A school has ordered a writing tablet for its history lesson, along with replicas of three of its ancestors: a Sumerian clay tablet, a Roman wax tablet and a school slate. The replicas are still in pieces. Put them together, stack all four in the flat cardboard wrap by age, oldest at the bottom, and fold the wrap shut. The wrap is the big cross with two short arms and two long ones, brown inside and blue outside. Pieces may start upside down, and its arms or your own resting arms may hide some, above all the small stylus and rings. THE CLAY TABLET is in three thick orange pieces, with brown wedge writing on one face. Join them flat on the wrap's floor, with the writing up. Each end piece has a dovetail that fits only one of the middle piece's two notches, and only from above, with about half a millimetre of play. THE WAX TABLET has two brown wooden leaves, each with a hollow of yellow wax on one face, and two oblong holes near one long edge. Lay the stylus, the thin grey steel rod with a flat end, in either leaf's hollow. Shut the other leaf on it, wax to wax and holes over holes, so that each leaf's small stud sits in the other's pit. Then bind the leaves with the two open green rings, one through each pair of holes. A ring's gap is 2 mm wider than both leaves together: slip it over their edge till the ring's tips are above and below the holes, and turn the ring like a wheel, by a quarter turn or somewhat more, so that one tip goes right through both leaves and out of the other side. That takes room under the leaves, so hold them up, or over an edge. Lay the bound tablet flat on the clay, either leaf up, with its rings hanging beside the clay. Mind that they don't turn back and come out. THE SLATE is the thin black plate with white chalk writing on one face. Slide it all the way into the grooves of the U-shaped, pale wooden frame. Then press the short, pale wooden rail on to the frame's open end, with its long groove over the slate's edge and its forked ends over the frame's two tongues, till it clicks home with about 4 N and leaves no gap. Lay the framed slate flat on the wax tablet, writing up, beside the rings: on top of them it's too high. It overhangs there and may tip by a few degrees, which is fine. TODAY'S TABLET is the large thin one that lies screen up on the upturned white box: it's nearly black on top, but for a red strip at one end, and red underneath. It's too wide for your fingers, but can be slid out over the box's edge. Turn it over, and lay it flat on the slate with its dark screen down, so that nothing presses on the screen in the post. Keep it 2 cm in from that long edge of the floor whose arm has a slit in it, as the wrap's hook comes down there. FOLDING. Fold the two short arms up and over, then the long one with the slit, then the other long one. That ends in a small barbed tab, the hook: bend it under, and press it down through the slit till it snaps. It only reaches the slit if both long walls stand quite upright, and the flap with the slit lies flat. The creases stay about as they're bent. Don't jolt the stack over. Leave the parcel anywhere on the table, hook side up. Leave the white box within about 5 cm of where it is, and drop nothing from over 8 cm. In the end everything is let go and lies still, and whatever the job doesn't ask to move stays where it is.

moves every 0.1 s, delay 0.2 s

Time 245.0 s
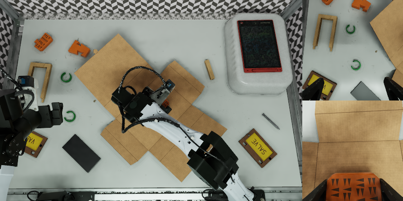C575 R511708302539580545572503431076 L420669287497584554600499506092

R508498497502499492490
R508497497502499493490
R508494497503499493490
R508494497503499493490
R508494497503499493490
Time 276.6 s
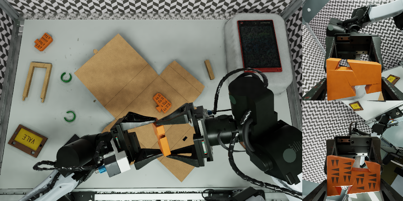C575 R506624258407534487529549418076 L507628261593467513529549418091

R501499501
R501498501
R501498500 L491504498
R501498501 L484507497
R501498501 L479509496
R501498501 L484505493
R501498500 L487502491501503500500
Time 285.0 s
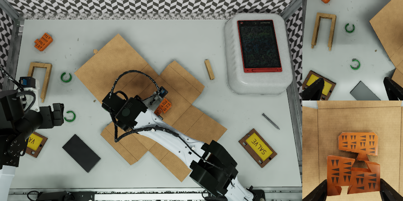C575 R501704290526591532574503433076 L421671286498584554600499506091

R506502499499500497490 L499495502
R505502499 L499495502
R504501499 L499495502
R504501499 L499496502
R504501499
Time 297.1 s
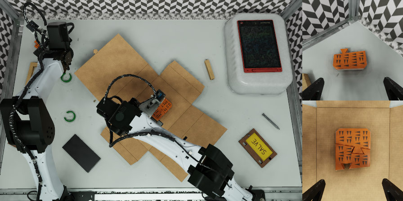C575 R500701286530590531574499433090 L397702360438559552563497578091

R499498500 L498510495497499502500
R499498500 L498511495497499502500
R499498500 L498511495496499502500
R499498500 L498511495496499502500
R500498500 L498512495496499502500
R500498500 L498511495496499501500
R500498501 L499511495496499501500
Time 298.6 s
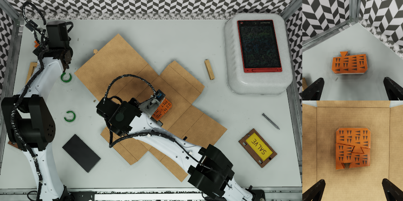C575 R500700286529590531574499433090 L394704362436558551560496580091

L491518503496500501500
L494515504496501501500
L497512501496501501500
L497512502497502500500
L497513501497502500500
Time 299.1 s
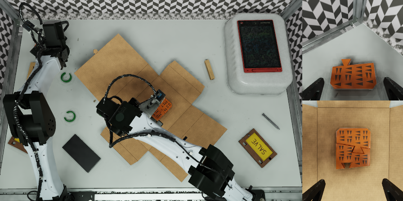C575 R500700286529590532574499433090 L389708364435558549559497581091

L496514503497502500500
L495514504497501500500
L497513504
L499510502497502500500
L501510499497502500500
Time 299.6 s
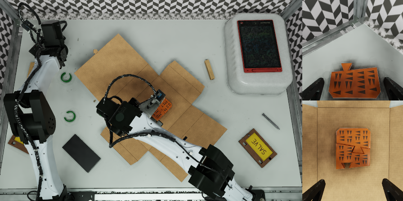C575 R500700286529590532574499433090 L387710365435557549559498581091

L502509499497502500500
L502509499497501499500
L502510499497501499500
L502509499497501499500
L502511498497501499500
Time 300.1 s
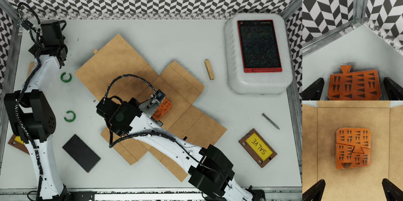C575 R500700286529590532574499433090 L387710366435557550559498581091

L502512497496501499500
L502512497496501499500
L502512497496501499500
L502512497496501499500
L502512497496501499500
L502511497497501499500
L502507498
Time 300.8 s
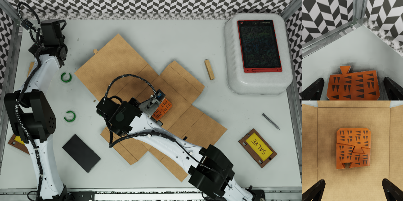C575 R500700286529590532574500433090 L387711366435558549559498581091

L501503499
hold
hold
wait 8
L500501499499500500470
L500501499499500500470
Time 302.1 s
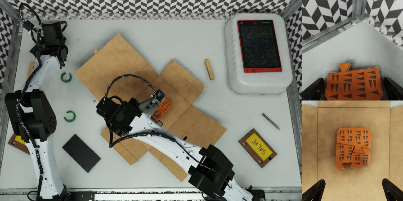C575 R500700286529590532574500433090 L387712366436559549560499580091

L500500500500500500483
L500500500500500500486
L500500500500500500486
L500500500500500501486
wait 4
R511494507500500501500 L500493499
R523488515499501502500 L500486499
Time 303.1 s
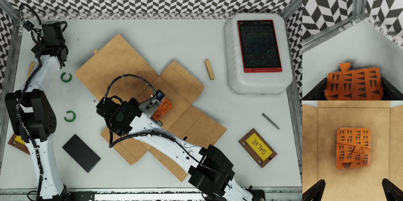C575 R500700286529590532574500433090 L387712365436559549560499580076

R532483520499501503500 L500480499
R528486519499501503500 L500479499
R528488516499500503500 L504465499500501500490
R528491513498498503500 L508451498500503500490
R532490514497498503500 L511438498501504500490
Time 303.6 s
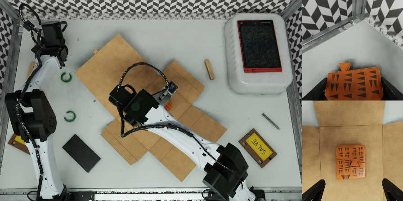C575 R510694293527591531572503430090 L387712365436559548560500580076

R523491512498498503500 L509439502504503500490
R526490513499499503500 L518434503508506500490
R528492510499498503500 L527434502510508500490
R534490509499498503500 L534434498510511500490
R526492509500498503500 L527442502510509500490
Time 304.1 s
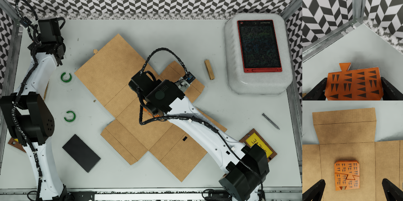C575 R521689298523593530572505430090 L390703362438562548563503578076

R527491509501498503500 L527444502511510499490
R528493507501497503500 L528447498511510499490
R534492507500498503500 L533448492510512499490
R526493507501498503500 L528448498511510499490
R526492507502498503500 L531445499513511499490
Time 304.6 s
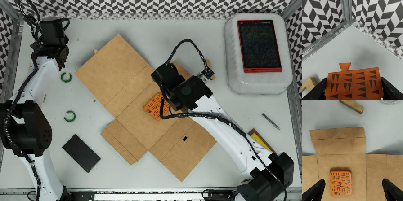C575 R535684301520593531571508430090 L401695358445561556572501570076

R528494504502497503500 L532447495512512499490
R535493503502497503500 L536450488511514499490
R527494504502498502500 L529453495511511499490
R527493503503497502500 L530452495511512498490
R528495501503497502500 L532455492511512498490
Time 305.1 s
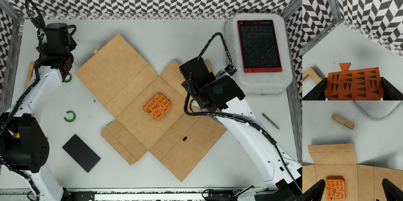C575 R549678302518593533569512429090 L412687353454560566581498559076

R535494498503497502500 L537459483509515498490
R527494502503498502500 L531459490509512498490
R511497504502497501500 L532458490510513498490
R498503505501496501500 L533461488510513497490
R495507504500497501500 L538466480508516498490
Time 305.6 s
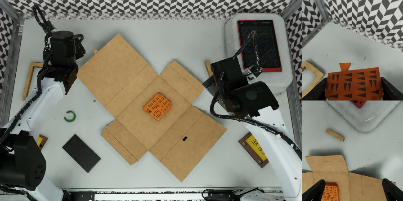C575 R561674301517592537569516429090 L423682348464559573588496547076

R496507504 L544466479508518497490
R496506504 L544466480508518497490
R496506504 L543468480508518497490
R496506504 L542473479507518497490
R496506504 L542476478507519497490
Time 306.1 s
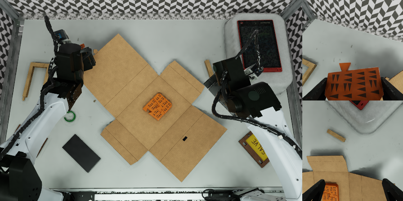C575 R561675301516592537570516430090 L437681337480560577596495529076

R496506503 L542477478506518497490
R496506503 L542478478506519497490
R497506503 L543479478507519496490
R497505503 L541482477506519496490
R497505502 L541484477506519497490
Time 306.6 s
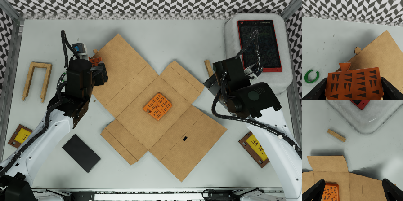C575 R561675302516592537570516430090 L451683326497563578600495507076

R498505502 L542484478506519497490
R498505502 L541484478506518496490
R498505502 L540485478506518496490
R498505502 L540486477506519496490
R498505502 L539486478507519496490
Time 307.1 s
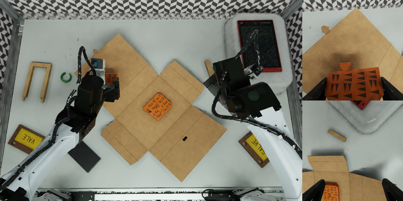C575 R561675302515592537570517430090 L465688315514566574599495486076

R498505502 L540487477507519496490
R498504502 L541488477507519496490
R499503501 L541487477507519495490
R499503501 L540488477508519495490
R499503501 L539488477508519495490
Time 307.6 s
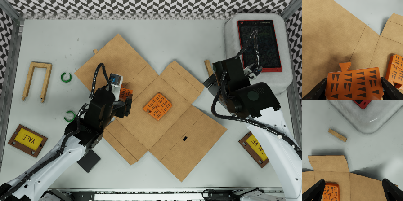C575 R560675302515591538570517431090 L478694303529568568593496464076

R499503501 L539488477509518494490
R499503501 L540488476510519494490
R499503501 L538488477510518494490
R499503501 L535487480510516494490
R499503501 L530485487509513493490
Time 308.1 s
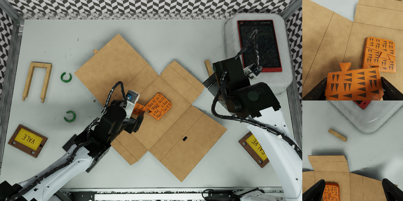C575 R560675302515591538570517431090 L489700291543567560583498444076

R499503501 L524489493508510493490
L519493497507507494490
L516497497506506494490
L515496498505505495490
L515492499505505494490
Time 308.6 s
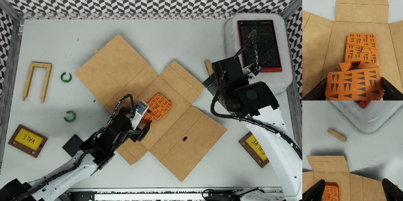C575 R560676302515592537570516431090 L495703286549565558577499436076

L515490501505505494490
L515491500505505494490
L514493499505504494490
L514492498505504494490
L512489500504504494490
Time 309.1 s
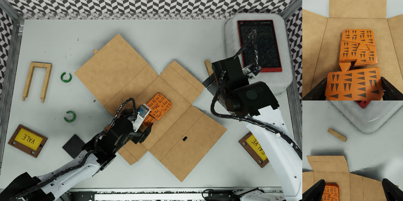C575 R560676302515592537570516431090 L496707285551564557575500434076

L512485502504503494490
L511484503504503495490
L510485503504502495490
L510485503504502495490
L510485503504502495490
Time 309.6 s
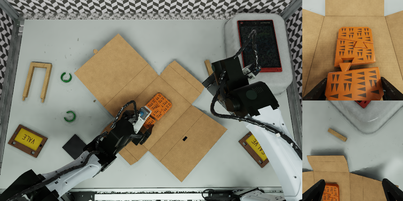C575 R560676302515592537570516431090 L497707284552563557574500433076

L510485503504502495490
L510486503504502495490
L509487503503502496490
L508488502503502496490
L508489502502502496490
L508489502502502496490
L508489502502502496490
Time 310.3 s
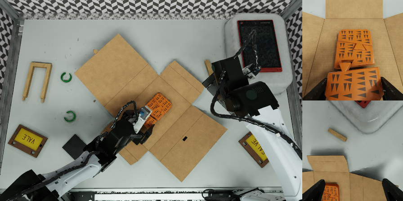C575 R560676302515592537570516431090 L497707284553562558574499433076

L507489502502502496490
L507489502502502497490
L507489502502501497490
L506489503503501497490
L506490503502501497490
L506490503502501497490
L506490503502501497490
L505490503502501497490
L506490503502501497490
L506490503502501497490
L505490503502501497490
L505490503502501497490
L505490503502501497490
L505490503502501497490
L505490503502501497490
L505490503503500498490
L504491503503500498490
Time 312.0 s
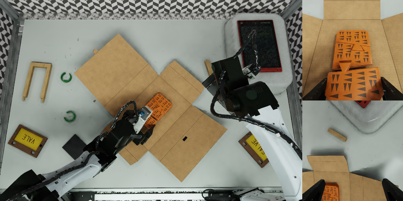C575 R560676302515592537570516431090 L498706284555561557573499432076

L503491503
L503492503
L503493503
L502493502
L502493502
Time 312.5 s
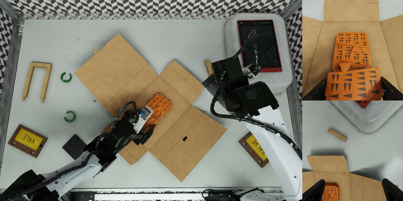C575 R560676302515592537570516431090 L499705284556560557573499431076

L502494502
L502493502
L502494502
L502494502
L502494502
L502494502
L502494502
L502494502
L502494502
L501494502
L501495502
L500497502
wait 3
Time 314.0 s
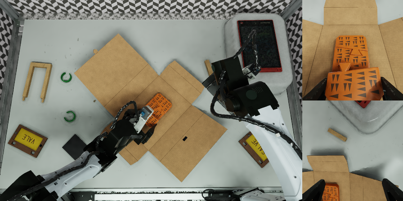C575 R560676302515592537570516431090 L499704285556559558572499431076

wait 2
L498502502
L497505504
L497508504499499500490
L497512503
L496515502
L496517501498499501490
L496516500
L496517499
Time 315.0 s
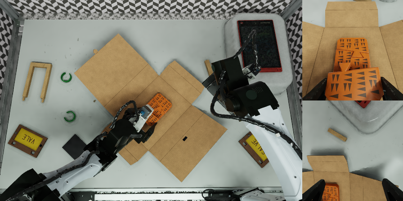C575 R560676302515592537570516431090 L500704286557557559573499431076

L494518498497499502490
L493519498496499503490
L493518495496500503490
L495517492496500503490
L496517494496500503490
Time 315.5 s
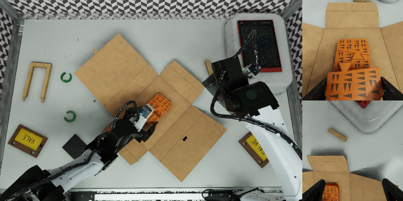C575 R560676302515592537570516431090 L500705287557556560573499431076

L497517495496500503490
L494517497496499503490
L493517497497499503490
L493515497497499502490
L493515497497499502490
L493516496496499503490
L493517495496500503490
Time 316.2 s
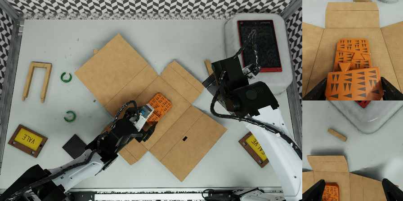C575 R560676302515592537570516431090 L500705287557556560573499431076

L493518495496500503490
L493517495496500503490
L493517495496499503490
L493517495496499503490
L493517495496500503490
L493518495496500503490
L493517495496500503490
L493518495496499503490
L493518495496499503490
L493516495496500503490
L493513494496500503490
L493511494496500503490
L493509494495500503490
L493511494495500503490
L494512495496500503490
L495513496496500502490
L495515496496500502490
